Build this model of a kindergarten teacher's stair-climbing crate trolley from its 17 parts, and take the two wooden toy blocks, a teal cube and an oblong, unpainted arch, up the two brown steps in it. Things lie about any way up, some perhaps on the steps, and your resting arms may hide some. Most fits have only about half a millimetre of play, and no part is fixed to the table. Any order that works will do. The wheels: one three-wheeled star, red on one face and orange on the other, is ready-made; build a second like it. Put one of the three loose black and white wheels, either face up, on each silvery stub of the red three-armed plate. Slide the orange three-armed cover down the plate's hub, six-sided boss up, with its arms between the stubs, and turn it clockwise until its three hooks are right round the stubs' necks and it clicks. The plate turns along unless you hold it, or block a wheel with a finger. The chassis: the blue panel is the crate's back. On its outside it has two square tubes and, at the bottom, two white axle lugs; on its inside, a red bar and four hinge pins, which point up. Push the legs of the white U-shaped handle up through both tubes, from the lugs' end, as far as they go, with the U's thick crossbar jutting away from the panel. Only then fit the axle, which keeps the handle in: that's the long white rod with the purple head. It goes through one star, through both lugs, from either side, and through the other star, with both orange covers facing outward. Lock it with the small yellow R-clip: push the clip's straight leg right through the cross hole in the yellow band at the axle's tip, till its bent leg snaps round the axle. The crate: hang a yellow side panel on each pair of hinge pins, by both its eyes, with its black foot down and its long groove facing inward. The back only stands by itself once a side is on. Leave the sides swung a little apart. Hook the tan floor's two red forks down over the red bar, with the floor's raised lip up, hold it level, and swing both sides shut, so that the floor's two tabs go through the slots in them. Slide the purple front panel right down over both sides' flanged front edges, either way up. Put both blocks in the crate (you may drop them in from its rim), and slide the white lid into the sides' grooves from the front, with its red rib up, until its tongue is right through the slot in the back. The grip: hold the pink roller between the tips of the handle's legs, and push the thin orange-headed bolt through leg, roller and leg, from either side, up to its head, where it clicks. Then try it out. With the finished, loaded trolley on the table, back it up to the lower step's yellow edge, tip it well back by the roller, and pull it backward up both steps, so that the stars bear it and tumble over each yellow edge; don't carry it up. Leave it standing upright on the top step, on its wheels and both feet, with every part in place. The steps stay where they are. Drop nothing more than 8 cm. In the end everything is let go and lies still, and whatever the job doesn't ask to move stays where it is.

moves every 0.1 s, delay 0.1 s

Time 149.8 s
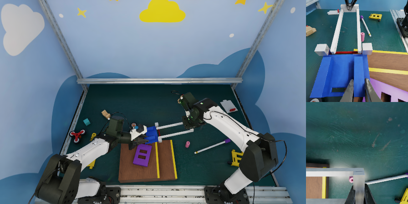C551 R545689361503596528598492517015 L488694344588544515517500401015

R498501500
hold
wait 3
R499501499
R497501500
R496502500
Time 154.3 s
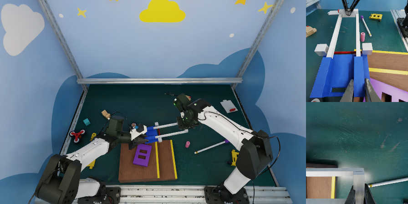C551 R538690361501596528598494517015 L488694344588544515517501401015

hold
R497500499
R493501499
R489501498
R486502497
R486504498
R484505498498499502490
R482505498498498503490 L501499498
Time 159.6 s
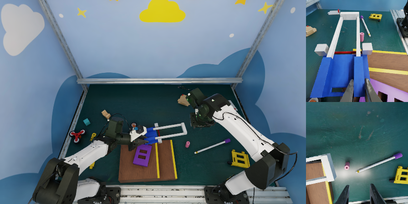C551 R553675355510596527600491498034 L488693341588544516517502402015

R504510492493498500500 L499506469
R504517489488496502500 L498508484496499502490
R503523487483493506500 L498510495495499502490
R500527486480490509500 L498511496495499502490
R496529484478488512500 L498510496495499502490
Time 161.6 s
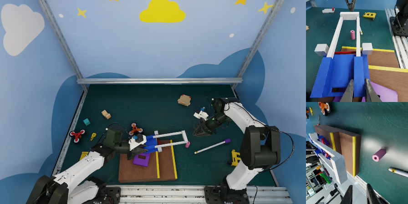C551 R549692349432571483571570509016 L487695331588545515517500401015

R480493499501500518492
R482494498500500516500
R482494497500500514500
R485494498499500512500
R488494497499500510500
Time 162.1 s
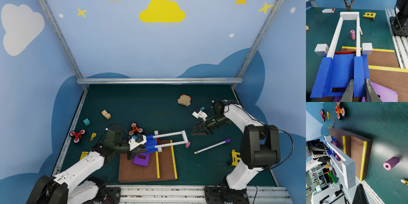C551 R545691350421560486559580510000 L487695331588545515517500401015

R490494496499500508500
R491495495498499507500
R492495495498499506500
R492494495498499506500
R493496495498499505500
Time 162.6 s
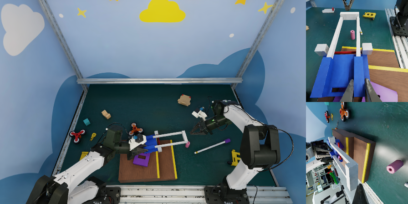C551 R543690350419557487556582510000 L487695331588545515517500401015

R495498495498499503500
R498499496
R499500498
hold
hold
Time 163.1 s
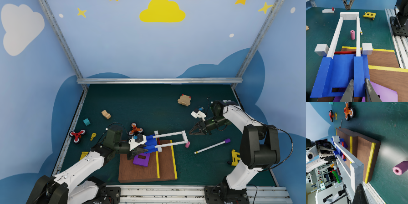C551 R542689349417554486553584510000 L487695331588545515517500401015

hold
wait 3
R498503498499501501500
R495505495
R492506494499502502500
R489504497501502502500
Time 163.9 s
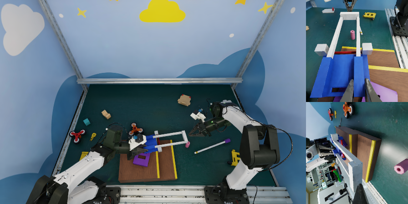C551 R541691347417553483553584507000 L487695331588545515517500401015

R486499501503503502500
R485495503505503502500
R484493504505503502500
R482493503504502502500 L501498501
R480493502503501502500 L502497501
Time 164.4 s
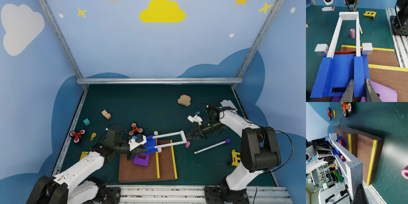C551 R537693345417553484553584506000 L487695331587547515518499402015

R480493501502501503500 L503495501
R480493501502501503500 L503494501502501497490
R480493501502501503500 L504494501502502497490
R481493502503502502500 L503495500501502498490
R482492502503502502500 L502497499
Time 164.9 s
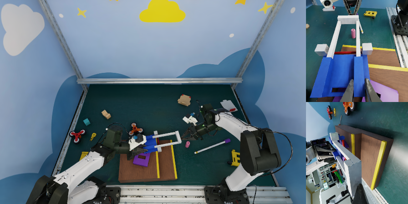C551 R529694343417553482553585505000 L487695331588546516517500402015

R482492503504502502500
R483492505504503502500
R483493506505503502500 L500502499
R483493506505503502500 L499502500
R483492508505503502500 L499502500
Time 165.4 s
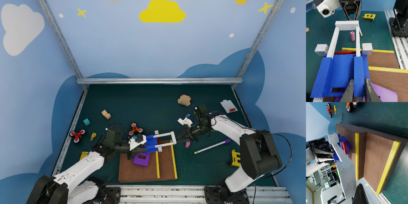C551 R524694341417553481553585504000 L488694331588544515516501401015

R484492508506503502500 L499502500
R484492508506503502500 L499503500
R484492508506503502500 L498504499
R483492509507503501500 L498504499
R483492509507503501500 L498504500
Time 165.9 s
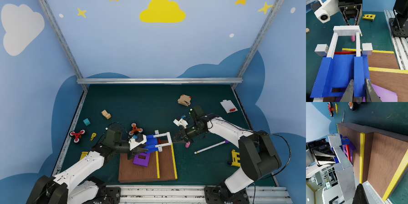C551 R517694340417551480552585503000 L488694331588544514516500401015

R484493510507504501500 L499503500
R484493510507504501500 L499502501
R484493511508504501500
R483492511508504501500 L500499502
R483493511508504501500 L500499502
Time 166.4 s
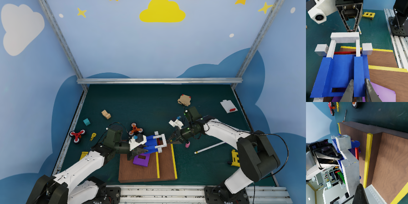C551 R511694339417551479552586503000 L487695331588546514516498401015

R483493511508504501500 L500499502
R483494511508504501500 L500499502
R483494512508504501500 L500498502
R487494513507504501500 L500498502
R488495513507505501500 L500499502
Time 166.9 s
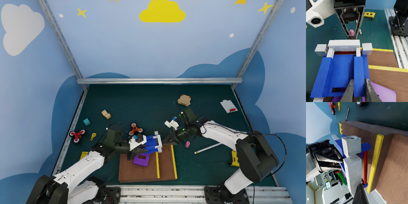C551 R505693337417551479552585504000 L487695331588546514516498401015

R488495514507505501500
R487496513507504501500
R490496513507504501500
R490496514507504501500
R489496515507504501500
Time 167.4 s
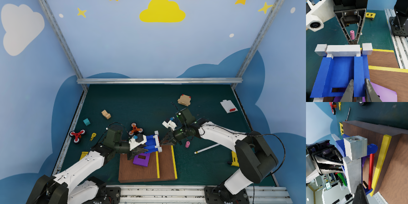C551 R503693337417552480552585504000 L487694331588545514516500401015

R488496514507504501500
R490496515507504501500
R492494516508504502500
R493493517508504502500
R494493517508504502500
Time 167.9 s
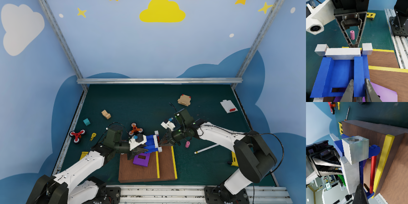C551 R501694336417552479553585504000 L487694331588545514516500401015

R494494517507504502500
R494494516507504502500
R494494515507504502500
R495494512506503502500
R497494508504502502500
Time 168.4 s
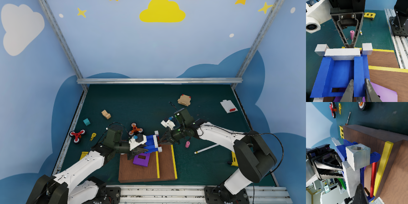C551 R501694339417553484553585505000 L487694331588545514516500401015

R498495504
R498495502
R498495502
R499495501
R499495501
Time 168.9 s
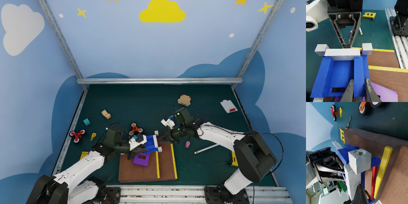C551 R500693340416553486552585506000 L487694331588546515517500401015

R499495501
R499496501
R499496501
R499496501
R499496501
R499496500
R499496500
R499496500
R499497500
R499497499
R500498499
R500498498
R500498498
R500499498
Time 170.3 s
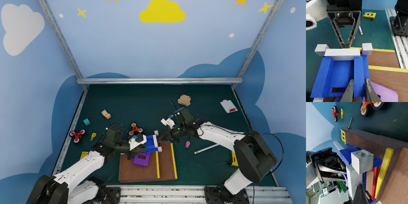C551 R500693341416552487552585507000 L487694331588546515517500401015

hold
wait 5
R505501500
R509501502
R512501502
R512502502499501498500
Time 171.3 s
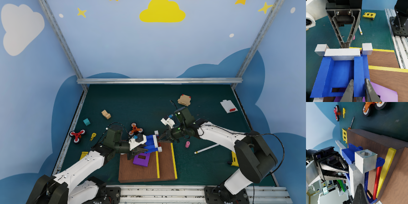C551 R500692341415551486550586508000 L487694331588545515516500401015

R514505502498502497500
R515507501497502495500
R517510501496502495500
R518511501496503494500
R516510500496503494500
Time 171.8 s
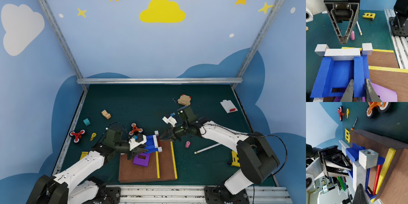C551 R503690342414549487548587510000 L487694331588545514516500401015

R513510499496502494500
R511511498496502494500
R510512498495502494500
R510512499495502495500
R510512499495503495500
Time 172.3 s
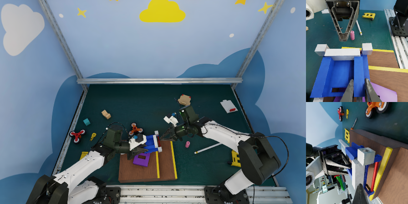C551 R504689342414549486548587511000 L487694331588545514516500401015

R508511499496502495500
R505509498497501496500
R504508498498501496500
R502507500499501497500
R502506501
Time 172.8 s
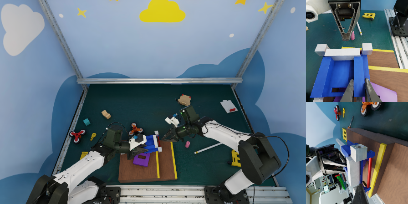C551 R506691341415551485550586507000 L487694331588545514516500401015

R501505502
R501504502
R500503501
R500503501
R500502501
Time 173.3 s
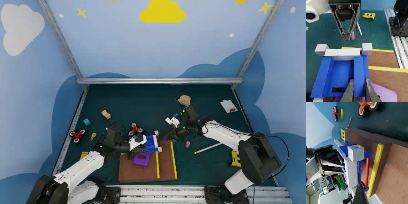C551 R506691341416552486552585507000 L487694331588545514516500401015

R500502500
hold
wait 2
R511499503500502500500
R523497505500503500500
R535493506499506500500
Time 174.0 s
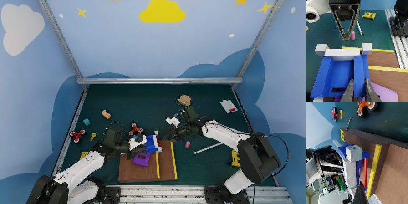C551 R509692344416553489553585506000 L487694331588545515516500401015

R541488502499508501500
R542483495500509502500
R540481491500510502500
R525486489499505502500 L500496514500496501490
R510492489498501502500 L500492529500492502490
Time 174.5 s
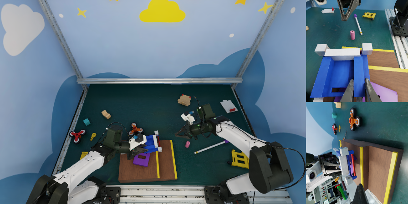C551 R526688347416554504554584499000 L487695331588546515517499401015

R500498489497498502500 L500490528501492501490
R498498489497498503500 L500483537503490500490
R498498490497498503500 L499480543504488500490
R498498491498498503500 L499479552504486500490
R498496492498498503500 L498478557505484499490
